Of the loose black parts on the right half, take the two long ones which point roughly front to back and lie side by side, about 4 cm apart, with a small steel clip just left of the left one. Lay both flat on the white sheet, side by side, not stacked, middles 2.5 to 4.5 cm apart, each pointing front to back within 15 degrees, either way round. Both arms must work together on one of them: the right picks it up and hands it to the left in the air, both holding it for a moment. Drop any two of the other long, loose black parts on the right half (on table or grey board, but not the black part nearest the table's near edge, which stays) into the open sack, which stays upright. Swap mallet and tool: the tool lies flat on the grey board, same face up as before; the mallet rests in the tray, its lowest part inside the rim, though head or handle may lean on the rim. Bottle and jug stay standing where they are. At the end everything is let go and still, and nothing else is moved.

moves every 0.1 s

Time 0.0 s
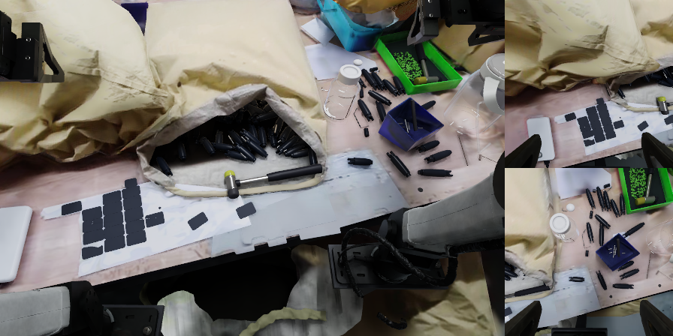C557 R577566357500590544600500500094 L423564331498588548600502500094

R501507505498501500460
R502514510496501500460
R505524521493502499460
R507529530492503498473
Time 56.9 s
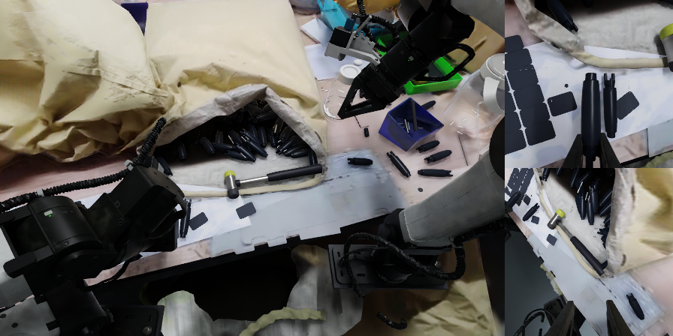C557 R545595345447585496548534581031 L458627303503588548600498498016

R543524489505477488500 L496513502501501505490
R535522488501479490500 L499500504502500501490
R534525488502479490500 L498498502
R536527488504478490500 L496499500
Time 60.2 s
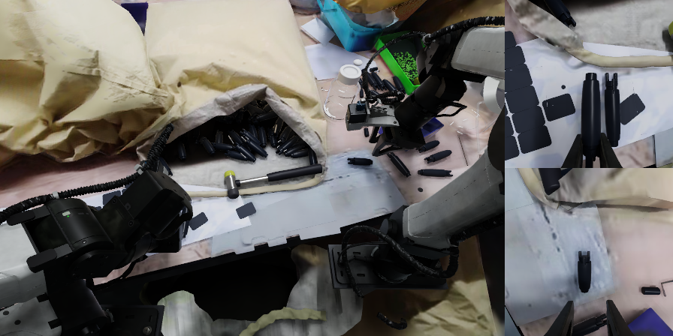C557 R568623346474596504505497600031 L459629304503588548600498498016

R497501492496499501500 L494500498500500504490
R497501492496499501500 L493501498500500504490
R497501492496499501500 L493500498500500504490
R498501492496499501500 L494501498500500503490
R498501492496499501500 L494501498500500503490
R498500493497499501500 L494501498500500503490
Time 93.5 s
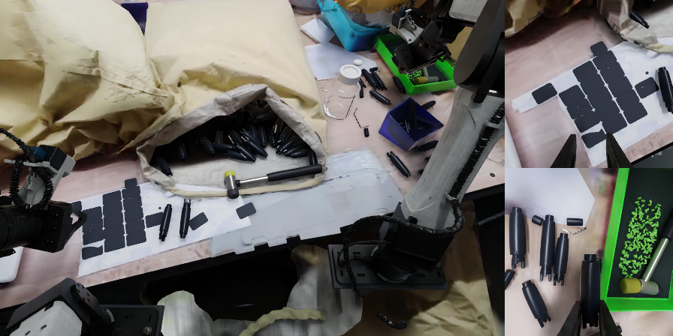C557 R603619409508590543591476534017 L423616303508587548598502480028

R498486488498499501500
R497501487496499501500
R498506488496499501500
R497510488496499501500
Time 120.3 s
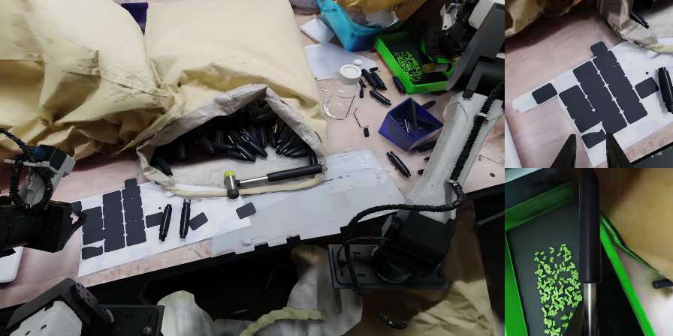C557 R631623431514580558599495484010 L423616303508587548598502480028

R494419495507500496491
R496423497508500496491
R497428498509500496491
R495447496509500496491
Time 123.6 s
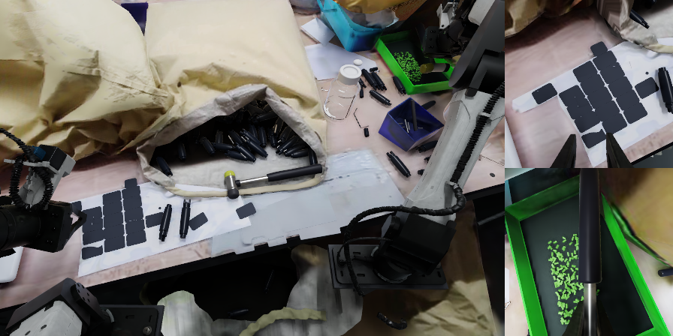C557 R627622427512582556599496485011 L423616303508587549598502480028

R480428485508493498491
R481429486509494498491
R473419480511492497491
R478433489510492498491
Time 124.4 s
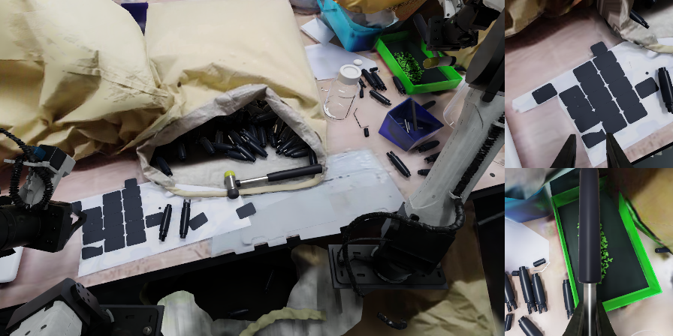C557 R616608414508582557600495493011 L423616303508587549598502480028

R471452479508489499491
R469455476508489499491
R464461467505488500491
R469462475506489500491
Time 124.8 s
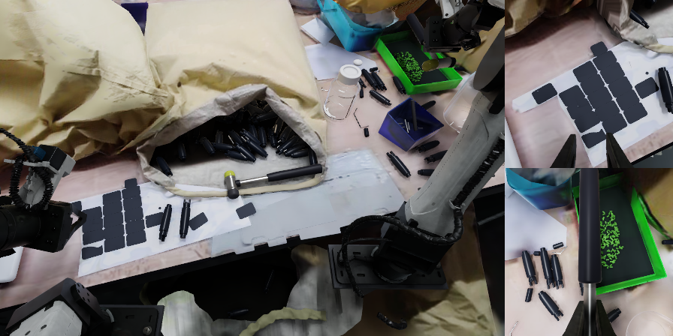C557 R609603407505581558600495499011 L423616303508587549598502480028

R469461475507487500491
R467465470506486501491
R462468464505485501491
R467468471505487501491
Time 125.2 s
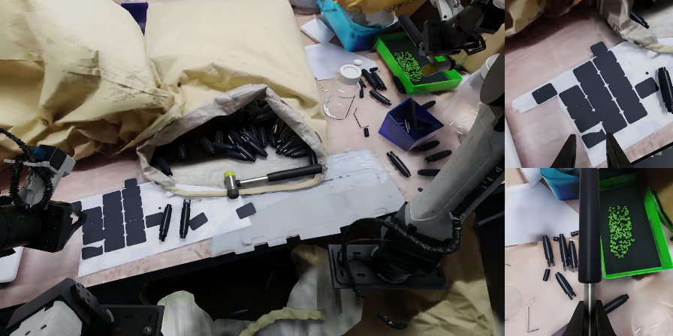C557 R602599398500581559600495508011 L423616303508587549598502480028

R466468470506486501491
R464471468505485502491
R461474461504483502491
R467474470504485502491
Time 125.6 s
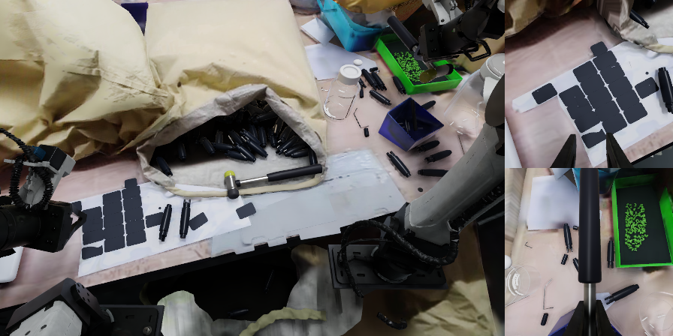C557 R594596390494581559598495518011 L423616303508587549598502480028

R466475469504484502491
R464478466504483502491
R459481458503482502491
R464481466503484503491
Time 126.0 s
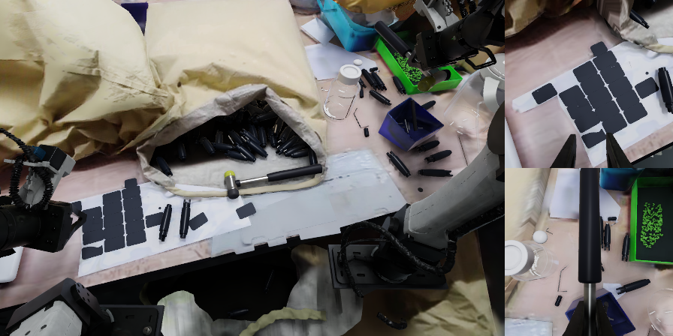C557 R587594381487581558595494529011 L423616303508587549598502480028

R464480466504483503491
R463483465504482503491
R458487457502480503491
R464485465503483503491
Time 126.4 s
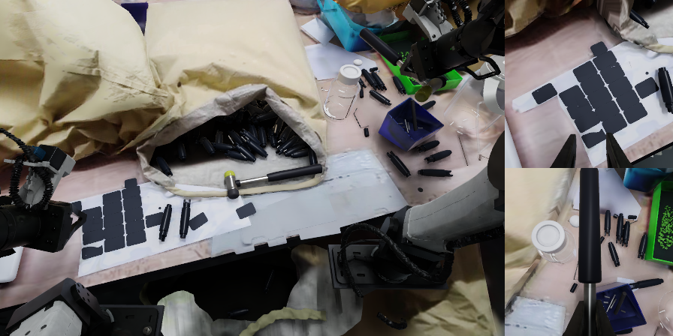C557 R579593372480581556591494541011 L423616303508587549598502480028

R464485465503482504491
R463488462503481504491
R458491455502479504491
R463490463502482504491
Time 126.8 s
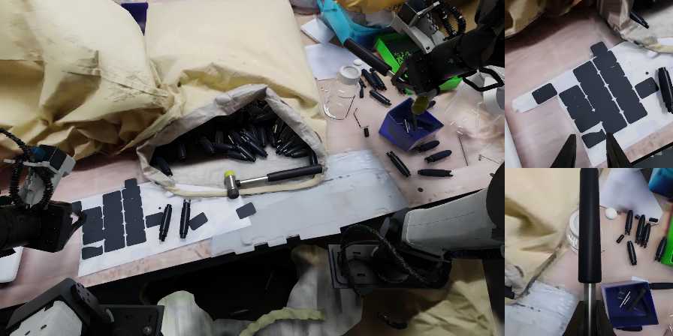C557 R572593364473581553584493554011 L423616303508587549598502480028

R463490463502481505491
R463493461502480505491
R459496455501479505491
R456496452501477506491
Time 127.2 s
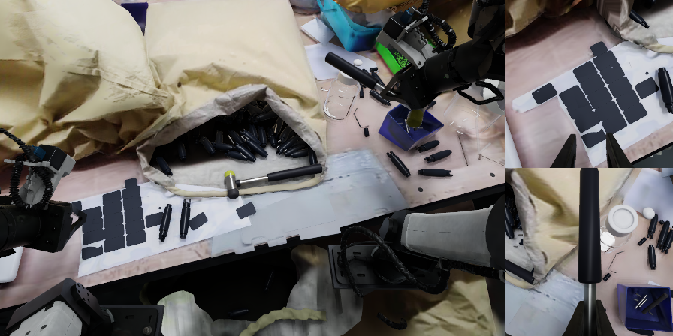C557 R564593355466581548575493566011 L423616303508587549598502480028

R456496452502476506491
R459497454501477506491
R459500453500477506491
R458501453500476506491
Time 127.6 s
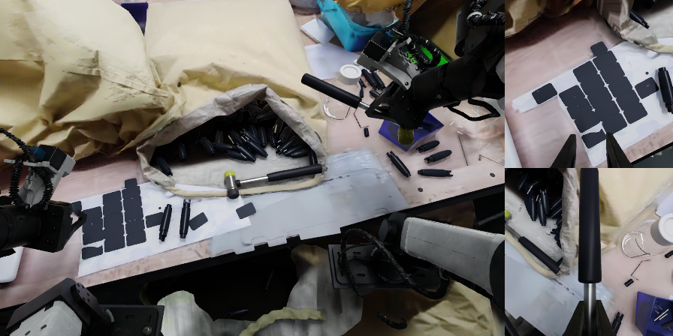C557 R555595345457581540560492580011 L423616303508587549598502480028

R461502455500478507491
R462504455500478507491
R463505454500477507491
R466504458499479507491
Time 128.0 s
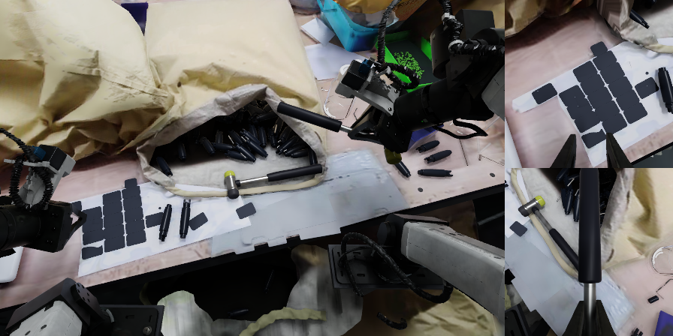C557 R546600335450581530542492590011 L423616303508587549598502480028

R465506458500478507491
R464508459500477507491
R469506465501480507491
R471507469502480507491
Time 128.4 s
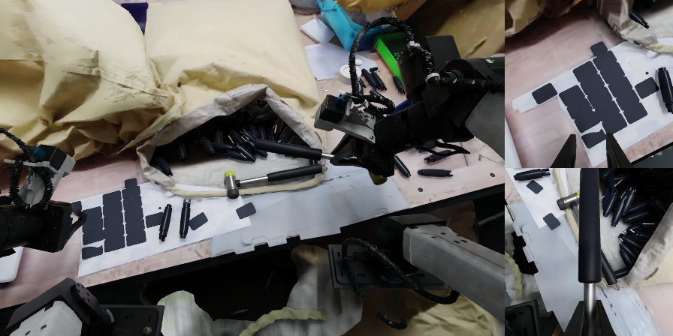C557 R538605325445582518522494597011 L423616303508587549598502480028

R471510472503480507491
R475507476503483506491
R475509476501483506491
R475511477501482507491
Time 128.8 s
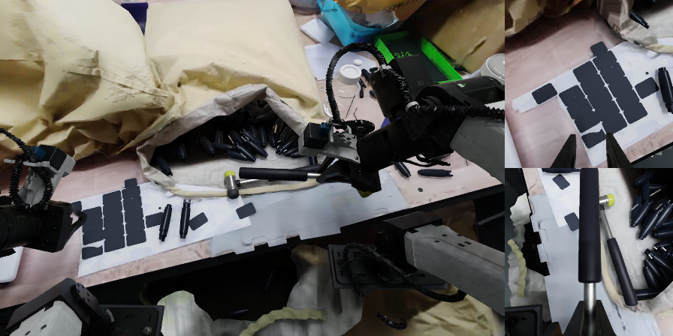C557 R531611318442581508503493600011 L423616303508587549598502480028

R477512478500483506491
R478516476498482506491
R477517476498480507491
R480514478498483507491
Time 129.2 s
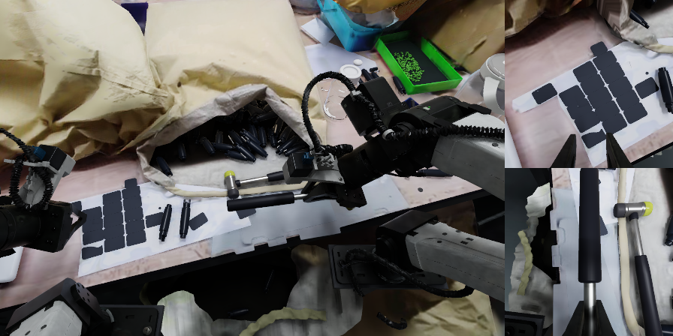C557 R526620312443582495485495599011 L423616303508587549598502480028

R482517479498481508491
R482518481499480509491
R484513483499482509491
R488511486499486509491
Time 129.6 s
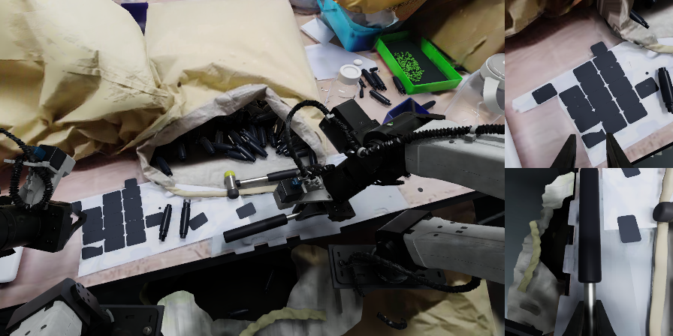C557 R523629308445582484469498595011 L423616303508587549598502480028

R491509490499490509491
R492503491499493509491
R494504491498496506491
R496503492497498505491
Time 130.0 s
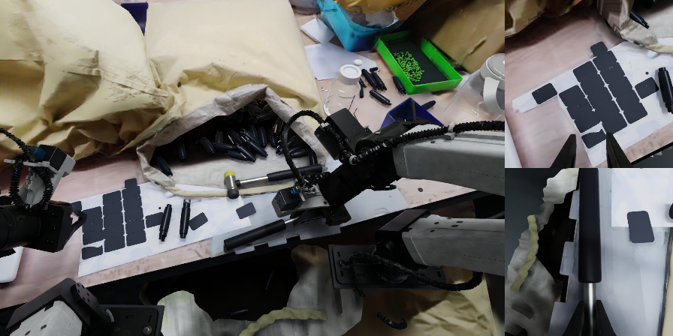C557 R523634308445582483465496594011 L423616303508587549598502480028

R498505491496499504491
R499505491496500503491
R502505491496500501491
R502502493497500500491
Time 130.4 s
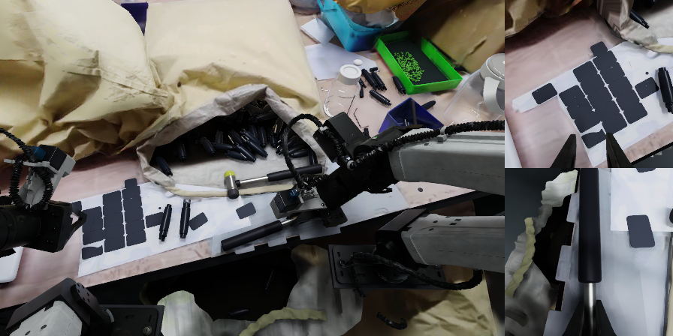C557 R521635308442580483464495593011 L423616303508587549598502480028

R502500495497500500491
R501498497499500500491
R500497499500500501491
R500497499
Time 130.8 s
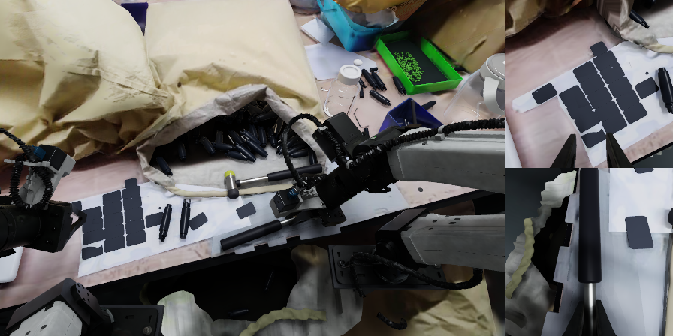C557 R521635308442580483464494593011 L423616303508587549598502480028

R500497499
R501497497
R502497496
R502497496
R502497495
R502497495
R502497495
R502497495
R502497495
R502497495
R502497496
R501497496
R500497496
R500497496
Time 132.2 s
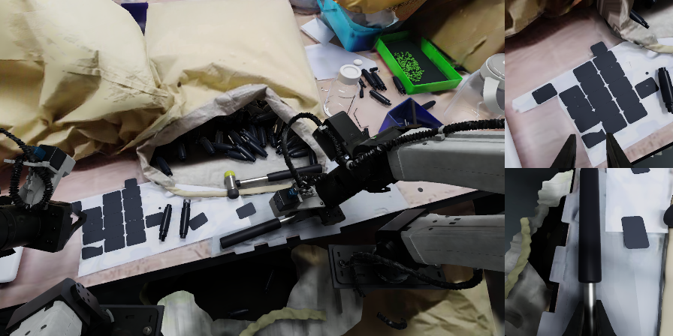C557 R521635309442580484464492593011 L423616303508587549598502480028

R501497496498500500537
R501497496498500500537
R501497496498500501526
R501498496
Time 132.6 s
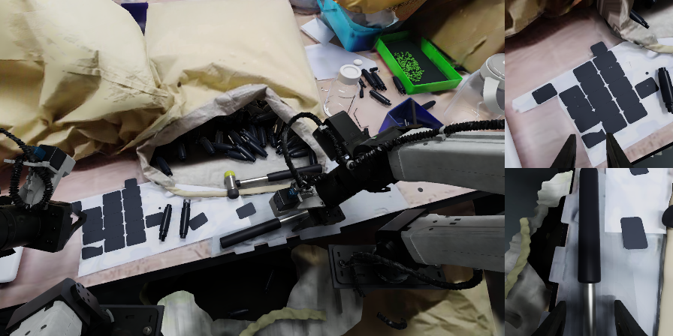C557 R521635309441579485464492593046 L423616303508587549598502480028

R501498496
R501498495
R501498495
R501487500500500501500
R500476504502499502500
R502465504
R504461503
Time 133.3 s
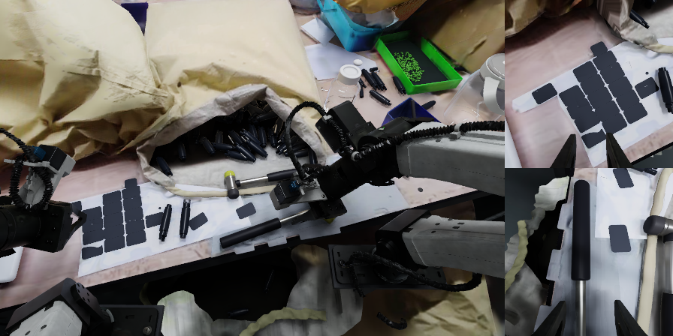C557 R520628311440579488465487593046 L423616303508587549598502480028

R510460501497502499500
R514460502494504497500
R517465511492506497500
R518471519492506497500
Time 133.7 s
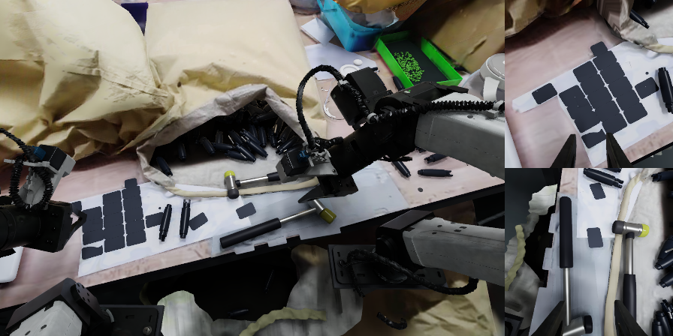C557 R523616318440579494471486595046 L423616303508587549598502480028

R516480519491505497500
R510488522492503498500
R505493527494503499500
R503494530497503500500
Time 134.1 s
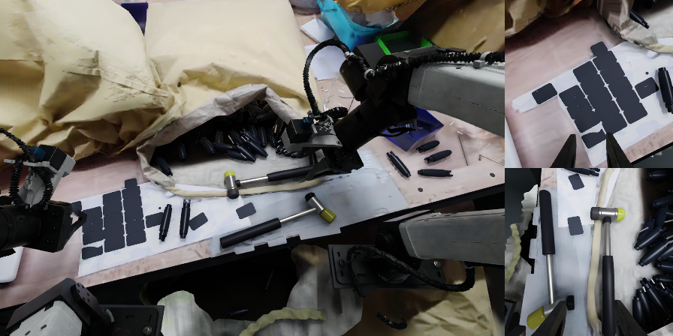C557 R526614328442581492477493597046 L423616303508587549598502480028

R497504526497504500500
R492512520498504500500
R489516517498504500500
R491511513499504500500
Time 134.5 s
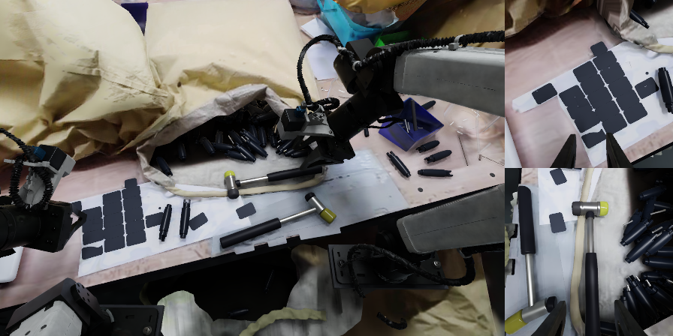C557 R525617335442581492480495598046 L423616303508587549598502480028

R491512505498504500500
R492512498497503500500
R492514494496503500500
R494513495496502499500
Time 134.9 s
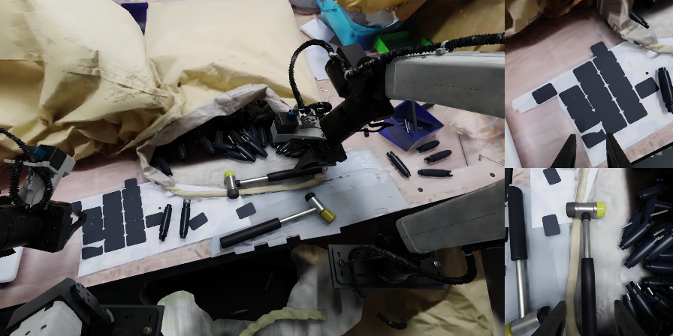C557 R522620335442581493481495598046 L423616303508587549598502480028

R494512496496502499500
R495512496496502499500
R495512495496502499500
R496512495495503499500
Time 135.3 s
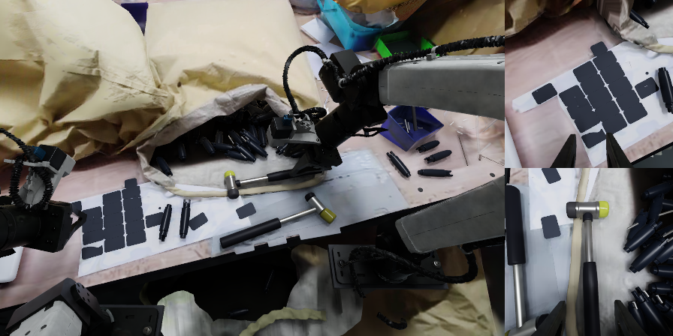C557 R521622334443581492482496598046 L423616303508587549598502480028

R497510496496502500500
R498508496496502500500
R499506496497502500500
R499504496497501500500
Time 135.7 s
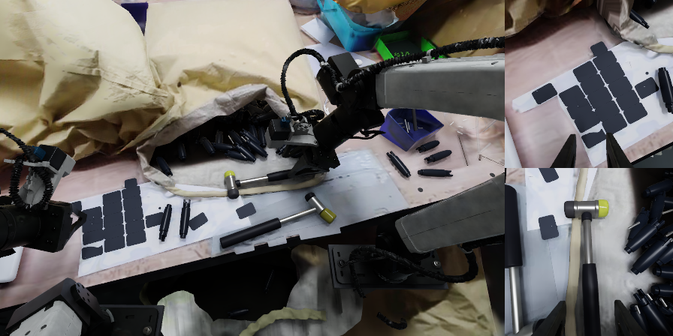C557 R520624334442581492483497598046 L423616303508587549598502480028

R499504496497501499500
R499504496497501499500
R499504496497501499500
R500503496497501500500
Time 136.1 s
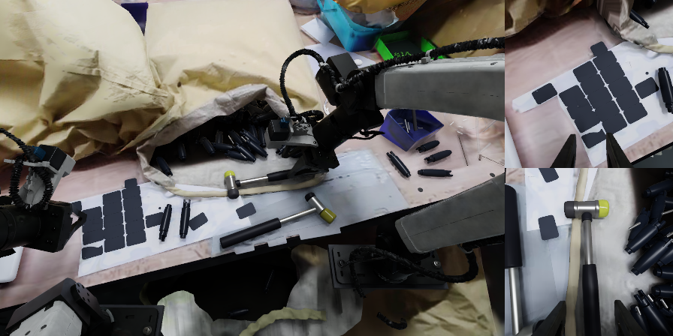C557 R520624334443582492483497598046 L423616303508587549598502480028

R500503496496501500500
R500503496496501500500
R500503496496501500500
R500503496497501500500
R500503496497501500500
R500503496497501500500
R500503496497501500500
R494511496497499500500
R488517496497498500500
R485521496497497500500
R486518498498497500500
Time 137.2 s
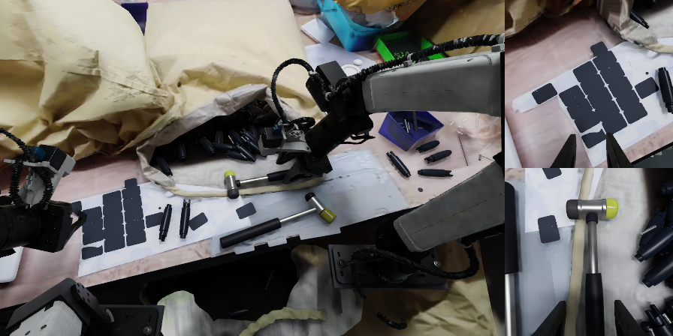C557 R517628333444582488479500598046 L423616303508587549598502480028

R488513501
R492509501
R494508499
R495509498
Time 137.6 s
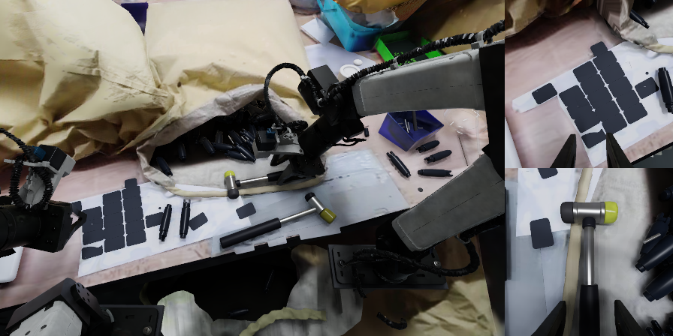C557 R515631333443581488478499598046 L423616303508587549598502480028

R494510497
R494511497
R495511498
R496509498
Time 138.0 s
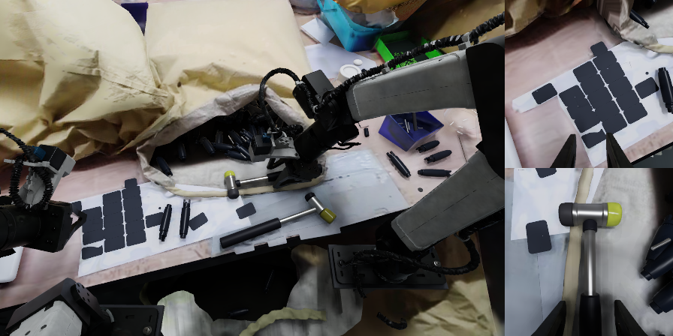C557 R513633333443581488478499598046 L423616303508587549598502480028

R498507498
R499505498
R500504498
R500504497
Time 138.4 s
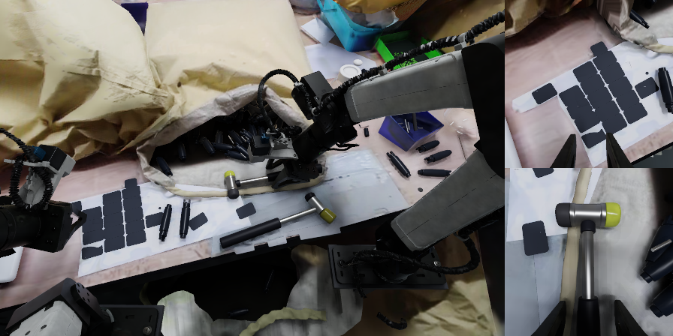C557 R512634333443581489478498598046 L423616303508587549598502480028

R500504497
R500504497
R501504497
R501504497
R501504497
R501504497
R501504497
R501504497
R500502498
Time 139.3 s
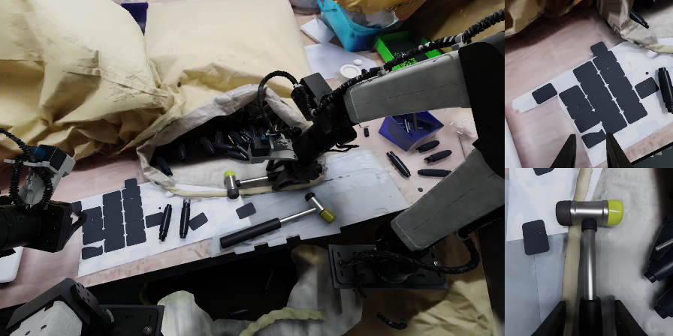C557 R513634333443581488479500598046 L423616303508587549598502480028

hold
hold
hold
R500500500500500500460
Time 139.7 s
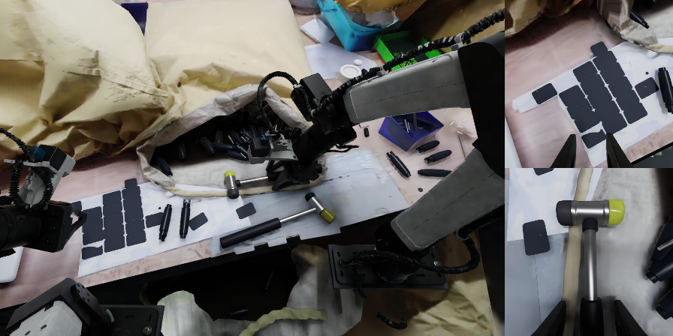C557 R513634333443581488479500598036 L423616303508587549598502480028

R500500500500500500460
R500500500500500500475
R500500499500500500481
R500500499500500500481
R500500499500500500481
R492489493
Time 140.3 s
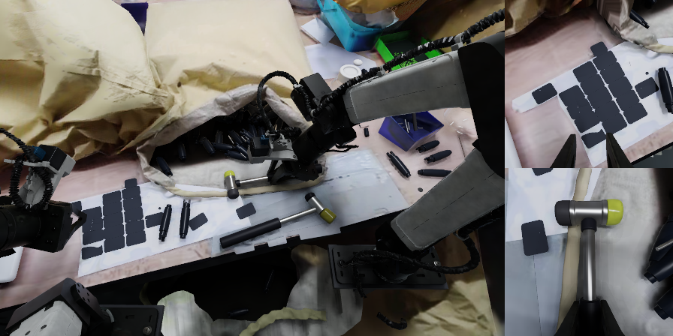C557 R512634333443581488479500598020 L423616303508587549598502480028

R484477488501499501490
R472465481502499502490
R463455480503500504490
R462450482502502505490
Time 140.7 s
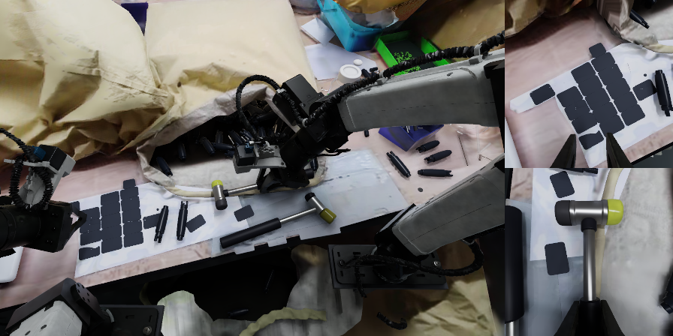C557 R505629324446583486475500597020 L423616303508587549598502480028

R464448486502504506490
R475464495501505505490
R486479500501505504490
R492490504500504503490
